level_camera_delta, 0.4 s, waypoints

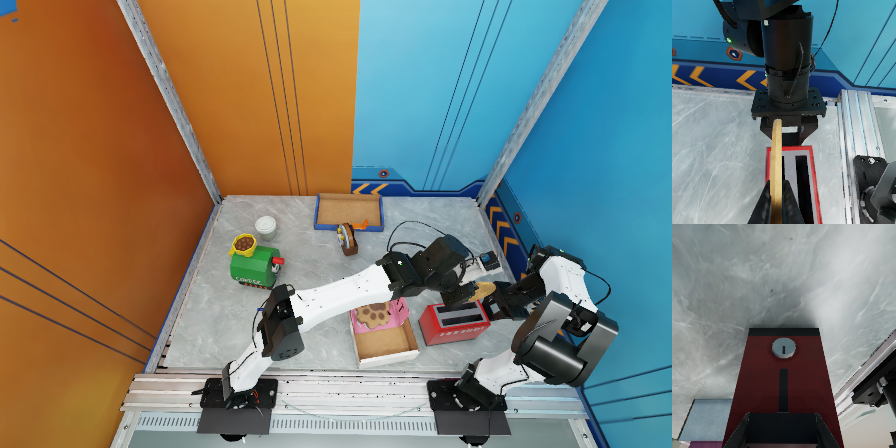R 429 770 308, -36 93 -5, 13 0 -99, 36. L 324 607 308, 85 52 11, 11 2 -99, 6. Camera 882, 0 77 64, 100 0 0

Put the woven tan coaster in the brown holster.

R500530500500500500464 L452469574492454504494
